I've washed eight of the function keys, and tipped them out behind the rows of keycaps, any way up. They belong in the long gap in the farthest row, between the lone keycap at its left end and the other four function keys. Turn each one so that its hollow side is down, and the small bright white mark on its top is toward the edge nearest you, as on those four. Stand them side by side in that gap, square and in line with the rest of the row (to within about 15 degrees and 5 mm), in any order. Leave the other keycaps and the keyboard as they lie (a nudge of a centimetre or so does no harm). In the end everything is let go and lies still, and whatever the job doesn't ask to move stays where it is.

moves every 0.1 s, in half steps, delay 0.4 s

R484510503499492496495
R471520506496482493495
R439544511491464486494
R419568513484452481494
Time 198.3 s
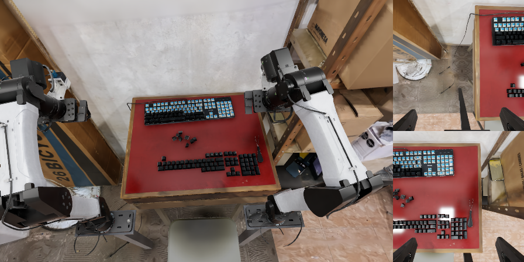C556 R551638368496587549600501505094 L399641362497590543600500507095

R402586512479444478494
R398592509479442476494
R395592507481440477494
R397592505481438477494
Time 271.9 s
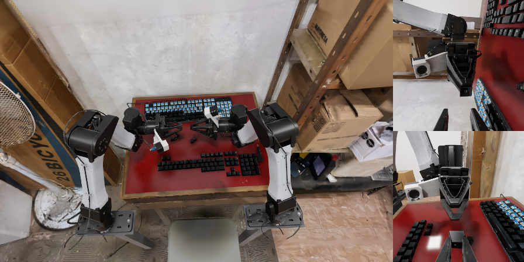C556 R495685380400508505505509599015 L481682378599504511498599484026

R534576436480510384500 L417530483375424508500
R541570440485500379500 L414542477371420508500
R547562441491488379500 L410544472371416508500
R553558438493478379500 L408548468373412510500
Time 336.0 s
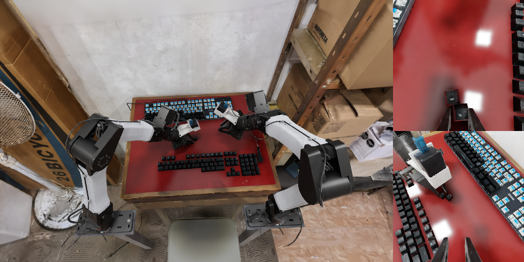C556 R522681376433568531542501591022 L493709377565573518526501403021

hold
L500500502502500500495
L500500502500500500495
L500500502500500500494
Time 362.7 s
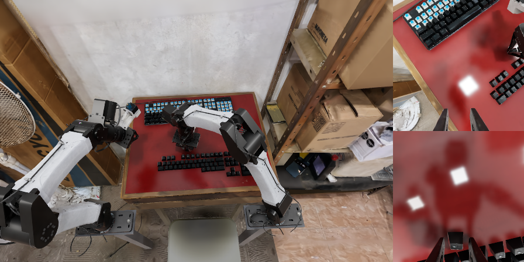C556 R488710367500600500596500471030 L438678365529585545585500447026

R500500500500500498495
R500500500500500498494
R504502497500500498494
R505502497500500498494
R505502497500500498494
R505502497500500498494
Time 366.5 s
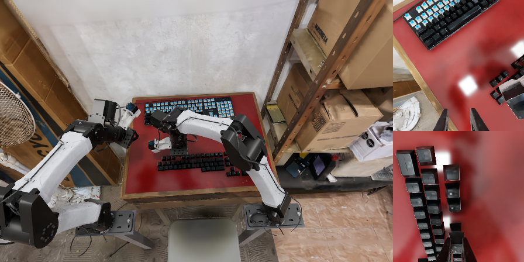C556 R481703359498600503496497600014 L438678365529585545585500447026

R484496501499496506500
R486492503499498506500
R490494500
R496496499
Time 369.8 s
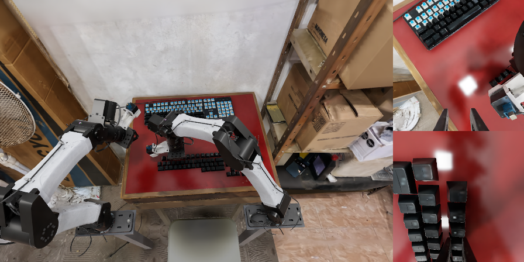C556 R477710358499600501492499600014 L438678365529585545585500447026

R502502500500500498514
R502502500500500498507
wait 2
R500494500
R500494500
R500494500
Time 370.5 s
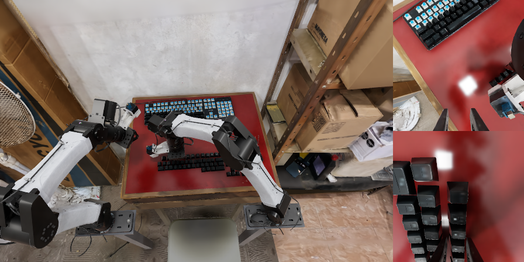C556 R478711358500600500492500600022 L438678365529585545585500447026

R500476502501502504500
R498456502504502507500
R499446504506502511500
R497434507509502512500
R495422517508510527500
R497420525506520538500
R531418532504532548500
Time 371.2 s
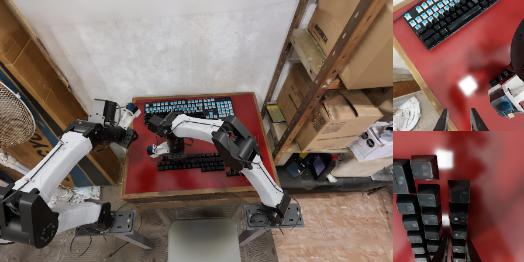C556 R478710358500600500492500600022 L438678365529585545585500447026

R560414545504542556500
R585412548504546560500
R584408552507546564500
R580412549511544565500
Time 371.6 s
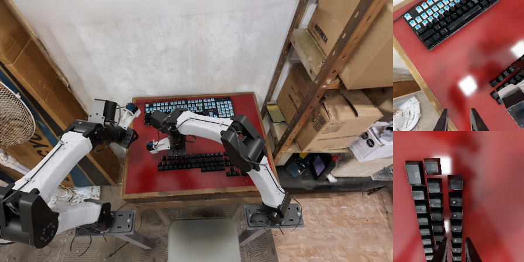C556 R480702359489599503498497600022 L438678365529585545585500447026

R579418545515540564500
R585424544519538561500
R589426543522536559500
R578434541523532550500
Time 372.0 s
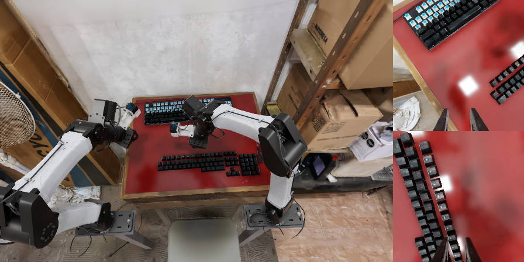C556 R500691366468594510524498597022 L438678365529585545585500447026

R568444535523528542500
R542456526519518533500
R526464519515512525500
R509468514512506520500
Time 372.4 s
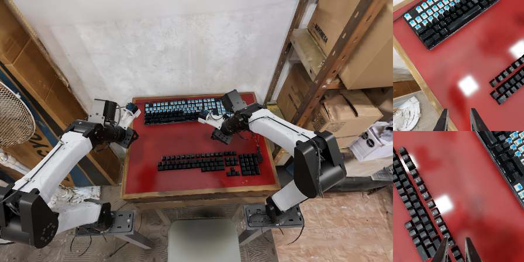C556 R520684371452584526547500588022 L438678365529585545585500447026

R504472511511504516500
R500474508509502512500
R497476507509500512500
R493476507508500511500
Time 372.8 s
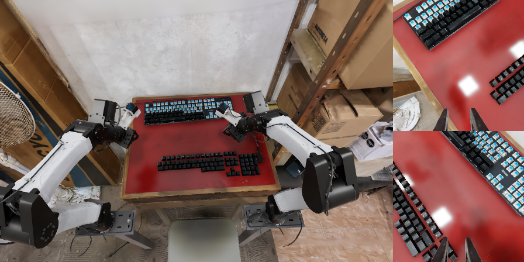C556 R527682373448578535555500583022 L438678365529585545585500447026

R493476507508500511500
R493476507510500510500
R493476507510500510500
R495480507508500509500
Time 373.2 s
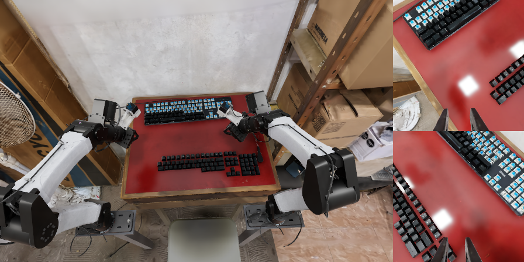C556 R528681374447577535556501583022 L438678365529585545585500447026

R497488505505500505500
R498496502
hold
hold
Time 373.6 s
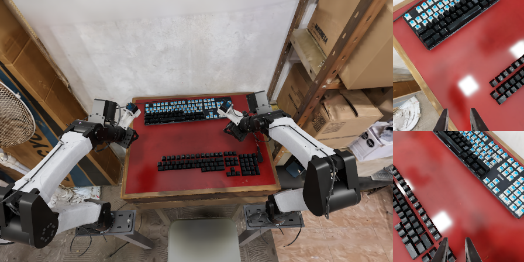C556 R527679374444574538556500583022 L438678365529585545585500447026

hold
hold
hold
hold
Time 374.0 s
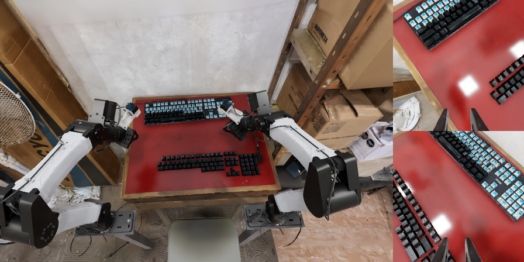C556 R527678375444573538556500583022 L438678365529585545585500447026

hold
hold
hold
hold
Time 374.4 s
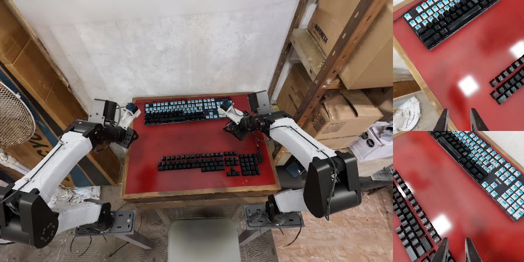C556 R527678375444573538556500583022 L438678365529585545585500447026

hold
hold
hold
hold
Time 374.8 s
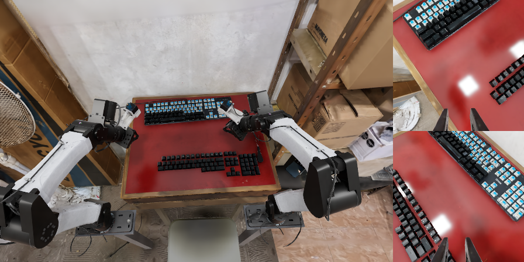C556 R527678375444573538556500583022 L438678365529585545585500447026

done
